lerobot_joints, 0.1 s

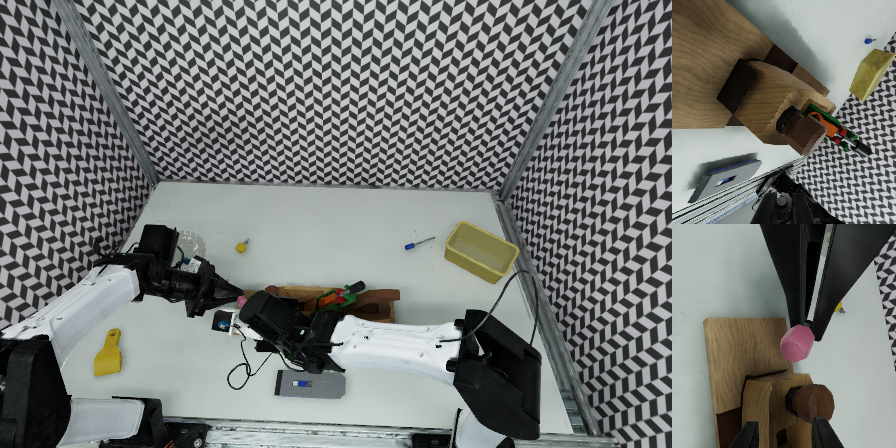R joints 70 97 64 -10 23 -33, 219 105 142, 59 50 -63, 77 -14 62, 31. L joints -1 76 48 -43 50 -48, 257 172 137, 18 -77 -61, 55 -44 71, 10. Camera -110 -51 817, 65 2 -76, 4 -100 1
{"right_j1.pos": 69.8, "right_j2.pos": 96.6, "right_j3.pos": 64.3, "right_j4.pos": -9.7, "right_j5.pos": 22.8, "right_j6.pos": -33.0, "right_grip.pos": 32, "left_j1.pos": -1.0, "left_j2.pos": 76.2, "left_j3.pos": 48.0, "left_j4.pos": -43.4, "left_j5.pos": 50.3, "left_j6.pos": -48.1, "left_grip.pos": 10}

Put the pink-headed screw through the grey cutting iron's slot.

{"right_j1.pos": 69.4, "right_j2.pos": 98.3, "right_j3.pos": 66.4, "right_j4.pos": -0.9, "right_j5.pos": 26.1, "right_j6.pos": -34.2, "right_grip.pos": 33, "left_j1.pos": -0.1, "left_j2.pos": 77.2, "left_j3.pos": 49.0, "left_j4.pos": -39.6, "left_j5.pos": 52.3, "left_j6.pos": -56.1, "left_grip.pos": 0}
